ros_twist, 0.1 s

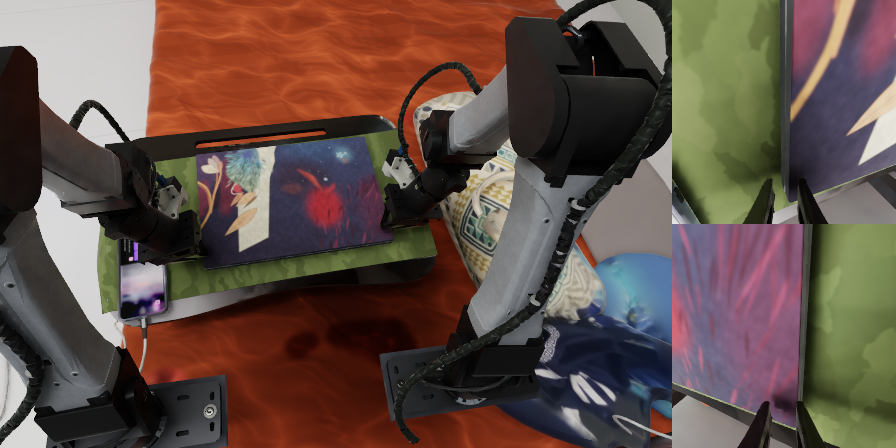R 283 -186 33, -2 35 -94, 5 -94 -35, 19. L 264 168 29, 1 -34 -94, 7 -94 34, 19. Camera -23 7 706, 42 -12 -90, -14 -99 7

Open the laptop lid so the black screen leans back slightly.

right_twist: {linear: {x: 0.000, y: 0.000, z: 0.000}, angular: {x: 0.00, y: 0.00, z: 0.00}}
right_gripper: {position: 0.019}
left_twist: {linear: {x: -0.004, y: 0.000, z: 0.004}, angular: {x: 0.00, y: 0.00, z: 0.00}}
left_gripper: {position: 0.017}
